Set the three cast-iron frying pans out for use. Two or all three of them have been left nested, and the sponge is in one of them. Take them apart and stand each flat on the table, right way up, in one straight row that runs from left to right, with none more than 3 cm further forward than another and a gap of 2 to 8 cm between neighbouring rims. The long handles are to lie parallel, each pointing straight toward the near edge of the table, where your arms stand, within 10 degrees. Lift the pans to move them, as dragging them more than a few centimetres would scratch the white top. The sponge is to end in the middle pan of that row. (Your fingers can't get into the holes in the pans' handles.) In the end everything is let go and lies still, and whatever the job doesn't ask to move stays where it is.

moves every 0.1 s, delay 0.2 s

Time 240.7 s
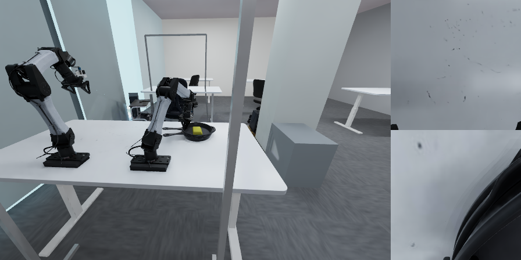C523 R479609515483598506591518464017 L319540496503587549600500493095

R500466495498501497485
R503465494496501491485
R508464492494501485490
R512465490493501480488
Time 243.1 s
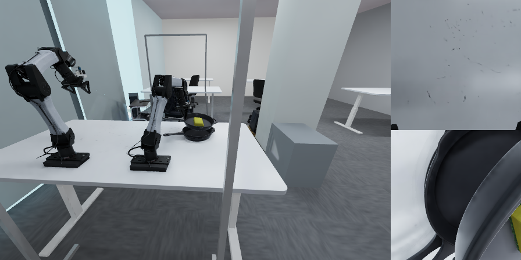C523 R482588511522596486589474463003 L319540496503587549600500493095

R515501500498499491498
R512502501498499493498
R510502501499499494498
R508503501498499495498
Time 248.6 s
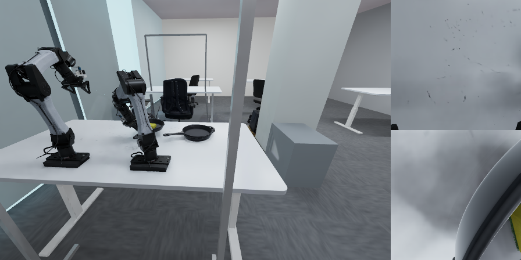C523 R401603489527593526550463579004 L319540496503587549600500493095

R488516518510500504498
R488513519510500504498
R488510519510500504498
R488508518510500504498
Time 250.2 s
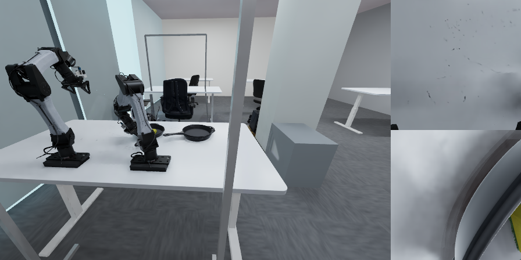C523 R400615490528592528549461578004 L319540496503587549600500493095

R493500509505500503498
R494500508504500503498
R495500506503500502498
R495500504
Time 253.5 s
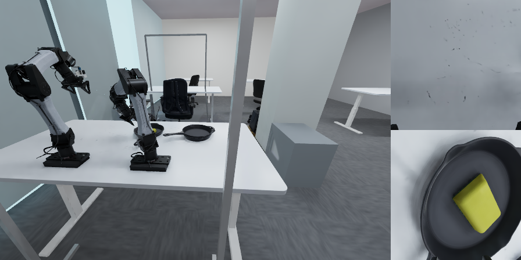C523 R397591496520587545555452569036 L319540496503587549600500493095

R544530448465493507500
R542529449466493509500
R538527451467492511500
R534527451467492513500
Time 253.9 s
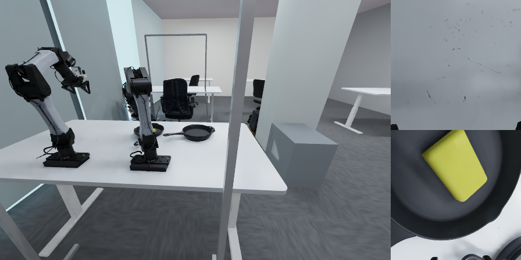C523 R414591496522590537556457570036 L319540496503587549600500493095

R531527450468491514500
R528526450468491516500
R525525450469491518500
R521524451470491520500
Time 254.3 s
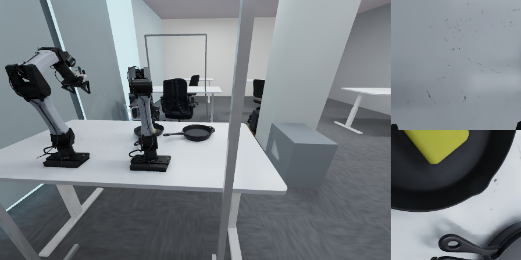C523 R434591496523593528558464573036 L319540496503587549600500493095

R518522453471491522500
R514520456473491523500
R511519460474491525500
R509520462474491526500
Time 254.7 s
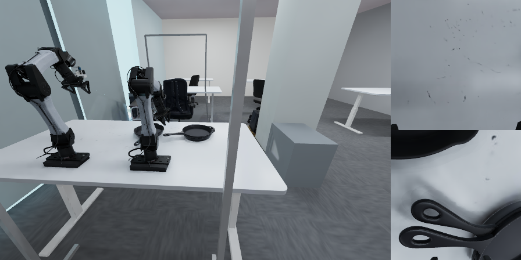C523 R452591492523596518559472575036 L319540496503587549600500493095

R507521463475492527500
R505519464476493529500
R503518465478493530500
R501517467479494531500
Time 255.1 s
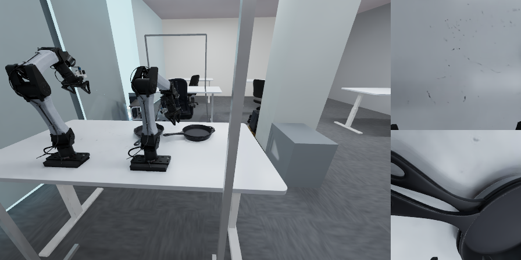C523 R469591491521597508560480578036 L319540496503587549600500493095

R497517468480494531500
R491517469482495532500
R484517470483496532500
R478516471485497532500
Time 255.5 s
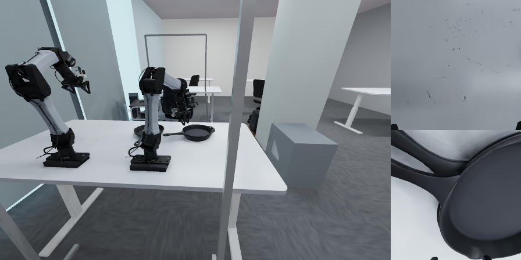C523 R485591490519598499560490579036 L319540496503587549600500493095

R472516473486497532500
R465516474488498531500
R462516475489498531500
R462516476489499530500
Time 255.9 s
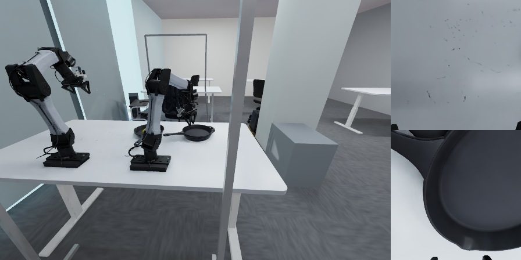C523 R493591488516598493559496580036 L319540496503587549600500493095

R463515477490500530500
R464516477490500530500
R463516477490501530500
R464516478490501530500
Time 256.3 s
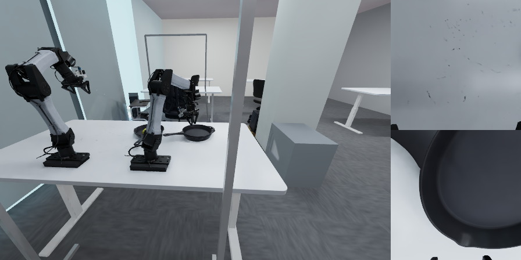C523 R496591488515598491558499581036 L319540496503587549600500493095

R462516478490501530500
R458516478491501530500
R456516478491501530500
R454516478491501529500
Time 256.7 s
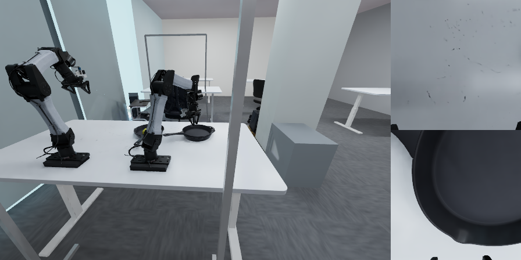C523 R499591488514598489559501581036 L319540496503587549600500493095

R454515479492501529500
R455516479492501529500
R456514480493501528500
R458509483495501525500
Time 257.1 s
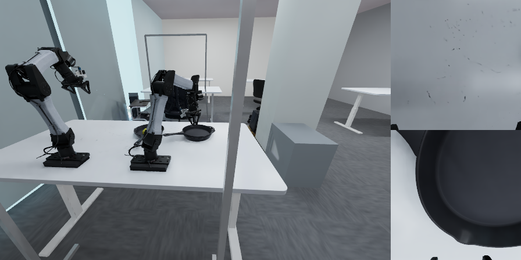C523 R499592487512598488558503581036 L319540496503587549600500493095

R462504487497502521500
R467500492498502518500
R474498496500502514500
R480498498500502511500
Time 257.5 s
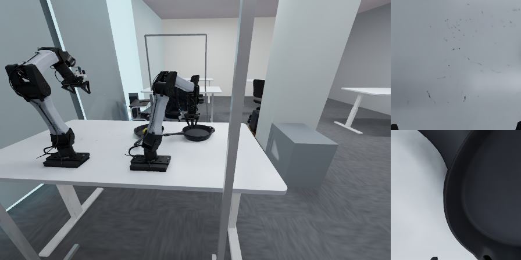C523 R493596483500598481557515581036 L319540496503587549600500493095

R486499500501501508500
R491499502501501505500
R495500502
R498500502
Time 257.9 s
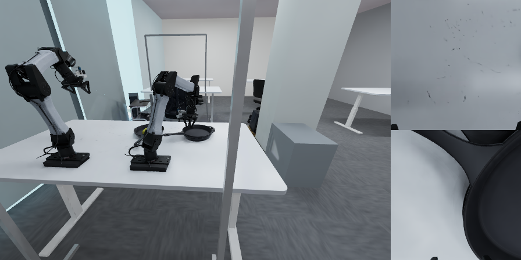C523 R488595482490598481556522580036 L319540496503587549600500493095

R501500502
R502500501
R502500501
R502500501
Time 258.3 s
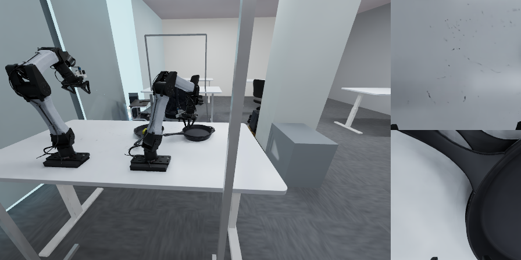C523 R487595482488597481556522580036 L319540496503587549600500493095

R502500501
R502500501
R502500501
R502500501
R502500501
R502506501
R502511501
R502524501
R501532500
R501528500
R502525502
R503520503
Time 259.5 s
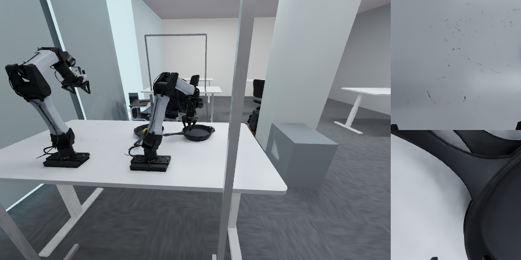C523 R487602482487597480556524579036 L319540496503587549600500493095

R502520502
R502518501
R502515501
R502513501
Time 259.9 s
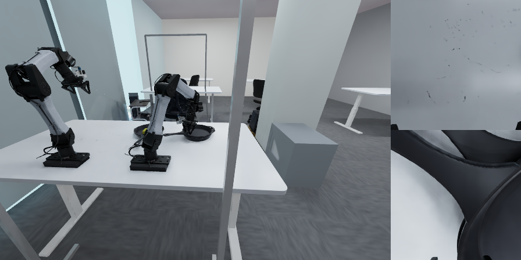C523 R487608482487597481556523580036 L319540496503587549600500493095

R501512500
R500512498
R500512498
R500510498
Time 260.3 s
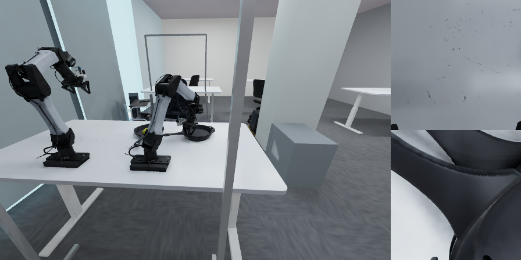C523 R488611483488598482556522580036 L319540496503587549600500493095

R500508499
R500505498
R500504498
R499503497
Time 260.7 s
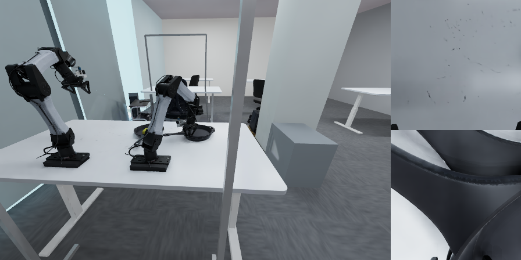C523 R488613483488598482556522580036 L319540496503587549600500493095

R499503497
R499503497
R500501499
hold
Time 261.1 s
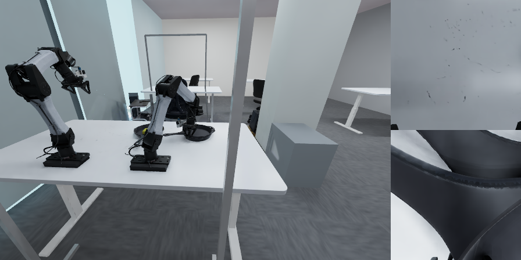C523 R488614482488598482556522580036 L319540496503587549600500493095

hold
hold
R501500500500500500464
R501500500500500500464
R499500499500500500479
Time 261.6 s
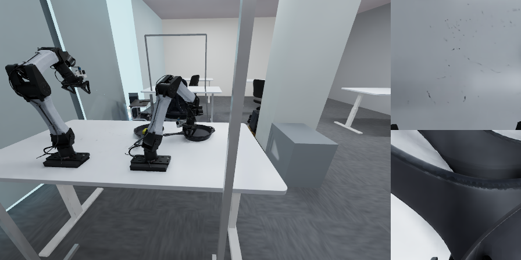C523 R488614482488598482556522580029 L319540496503587549600500493095

R499500499500499500479
R499500498500500500480
R499496498
R499493499
R499488499
R499483499
R499478499
R499474499
R499470499
R499467499
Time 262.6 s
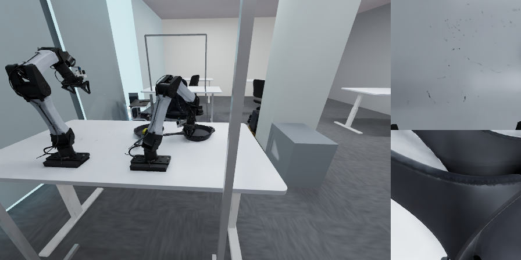C523 R488613482489598482558521578021 L319540496503587549600500493095

R499464501
R497463503502497501490
R498462507508497499490
R499463511514497495490
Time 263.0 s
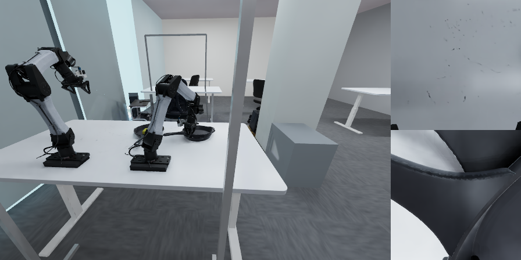C523 R489610481490597478559523577018 L319540496503587549600500493095

R501463515520497491490
R504465519524497488486
R506467522526497487489
R509469526527498486491
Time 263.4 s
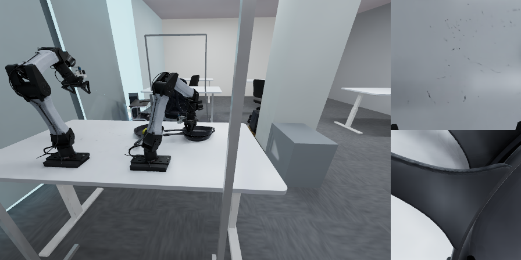C523 R490604481496599486559514579011 L319540496503587549600500493095

R510465528528499485493
R512460531530499484495
R513456531530500484500
R514451530530500483500
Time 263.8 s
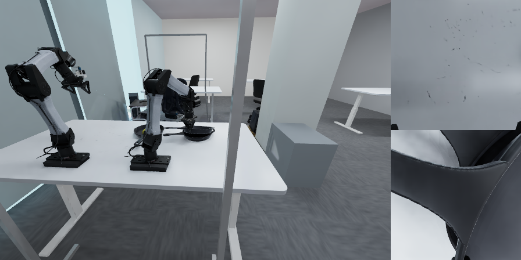C523 R490601482507600501557495582005 L319540496503587549600500493095

R515448531527501485500
R517447533526501486497
R519449536524501487497
R520451537524501487497
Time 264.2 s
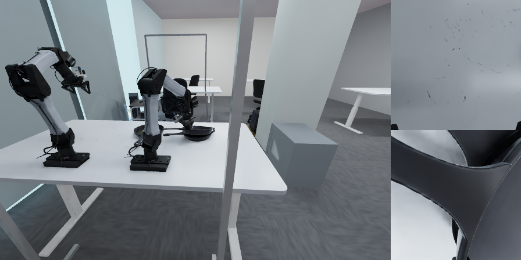C523 R488601480510599507556488582004 L319540496503587549600500493095

R520451537524501487497
R520451537524501487497
R521453537524500487497
R522455537523500486497
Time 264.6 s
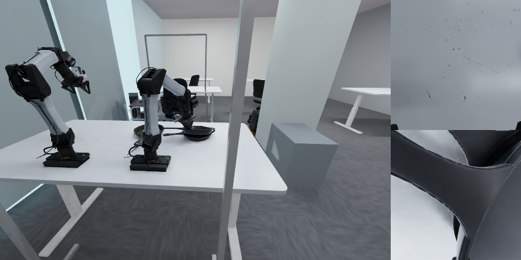C523 R488600480510599508557488581004 L319540496503587549600500493095

R523459537522500486497
R523466535519500487497
R521474532516500489497
R518484527513499491497
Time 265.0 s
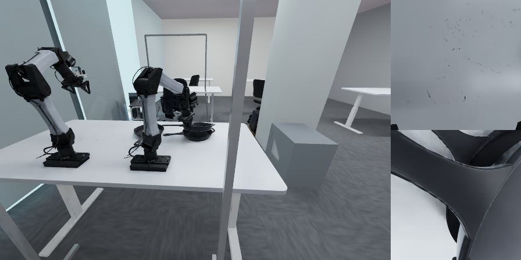C523 R488594482513598515557480580004 L319540496503587549600500493095

R514491521510499493497
R511494516507499495497
R509495514506499495497
R509496512506499496497
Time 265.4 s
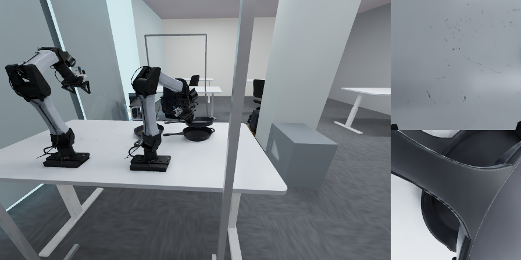C523 R491590486518596522556472578004 L319540496503587549600500493095

R508496511505499496497
R507497509504500497497
R505498507503500498497
R503499504
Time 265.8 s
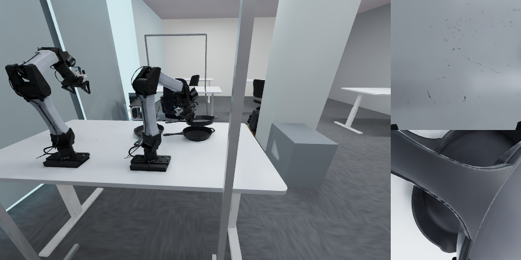C523 R492590488519595525555468577004 L319540496503587549600500493095

R503499504
R503499504
R503499504
R503499504
R503499504
R503499504
R503499504
R503499504
R503499504
R498499504502499498497
R493499504502498498497
R479500505503495498497
R466500505503492497497
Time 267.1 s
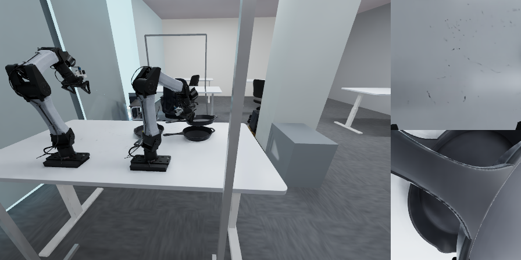C523 R492590488520594526555467577004 L319540496503587549600500493095

R456500504504490497497
R453498502504490497497
R457499502504491496497
R461499502505493496497
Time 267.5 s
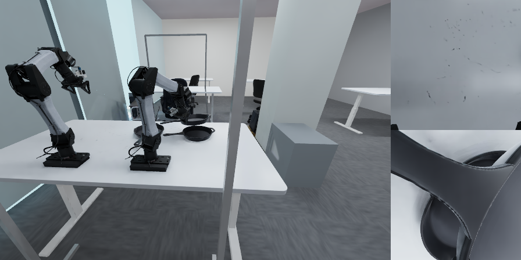C523 R481590490518594530545466582004 L319540496503587549600500493095

R463500502505495496497
R464501502505495496497
R479501502505499496497
R479501503504498496497
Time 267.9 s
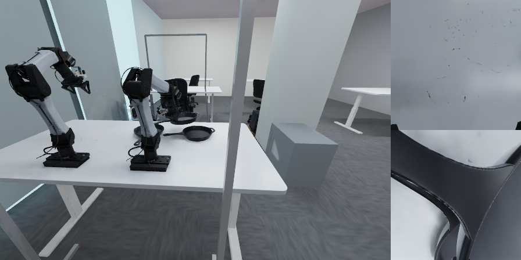C523 R465589491513593534533463587004 L319540496503587549600500493095

R476501505504498495497
R471501506504497495497
R479500505504498496497
R477500505504497497497
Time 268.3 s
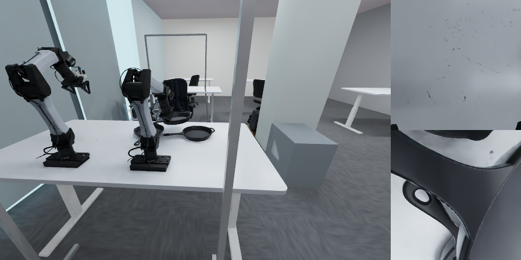C523 R454590491511593536526463589004 L319540496503587549600500493095

R475501504504498496497
R471501504504498495497
R480501504504499495497
R479502504504498496497
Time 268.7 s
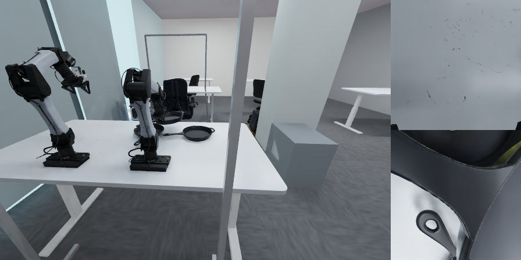C523 R442590492507593537517462591004 L319540496503587549600500493095

R478502506504499495497
R473502507504498494497
R482502508504500494497
R480503511504499495497
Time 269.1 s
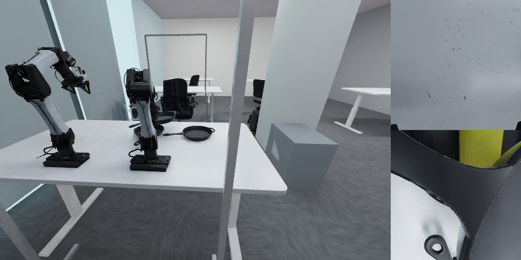C523 R432590491503592538510462592004 L319540496503587549600500493095

R478502514504499495497
R472501516505498494497
R480498517506500494497
R477495519507498495497
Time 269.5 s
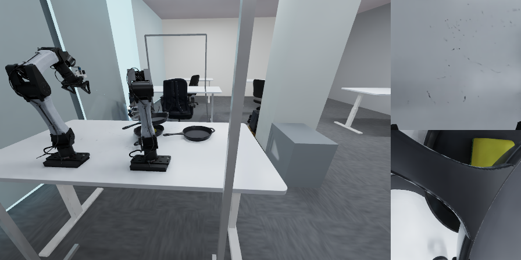C523 R420591490499593537501463593004 L319540496503587549600500493095

R475494521508499495497
R469495522507498495497
R479496520507500495497
R476496518507498495497
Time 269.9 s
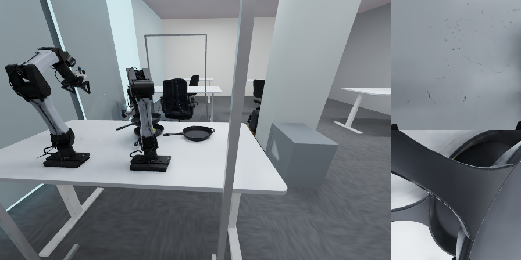C523 R409592490496593536492464593004 L319540496503587549600500493095

R475497517507498495497
R469497518507497494497
R478498516507499494497
R476498516507498494497
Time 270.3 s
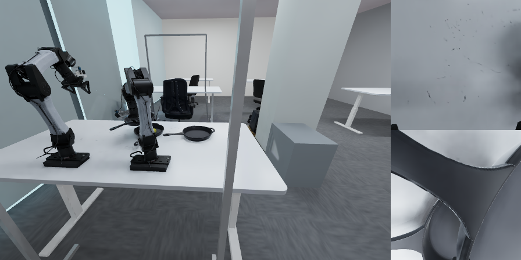C523 R400591491492593536486463592004 L319540496503587549600500493095

R475497517507498495497
R469497518507497495497
R479498516507498495497
R476498514507497495497
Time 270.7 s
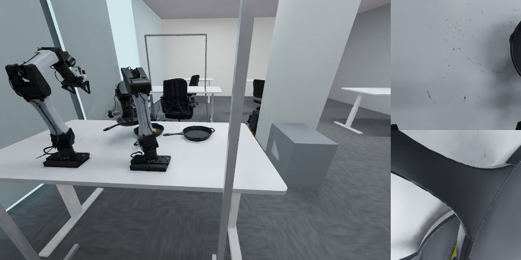C523 R387592492488593535477463590004 L319540496503587549600500493095

R473498514507496495497
R466498517507495495497
R476498515507497495497
R475498513507496495497
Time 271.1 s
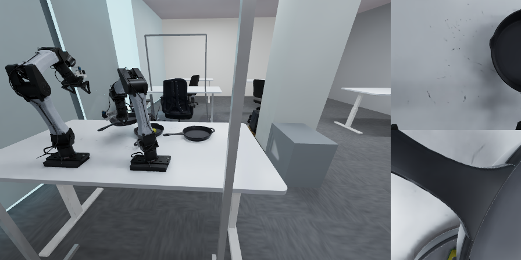C523 R376592493485593534471463588004 L319540496503587549600500493095

R473499513507495495497
R466501515506494495497
R466512514507493496497
R469521512506493496497
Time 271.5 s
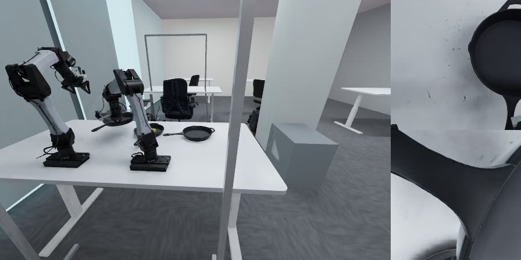C523 R365592494481593533464462585004 L319540496503587549600500493095

R482519510506496496497
R492526511506500496497
R498526514507502497497
R500521517509503498497
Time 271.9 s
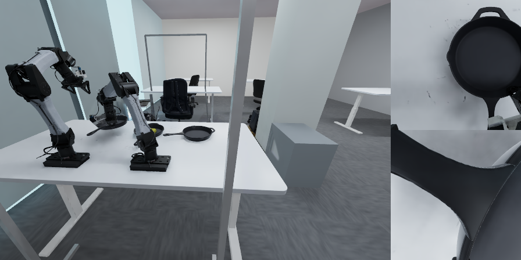C523 R355599493480593530455464582004 L319540496503587549600500493095

R502523516509504499497
R505526514508504497497
R507527512507504496497
R508526511507504496497
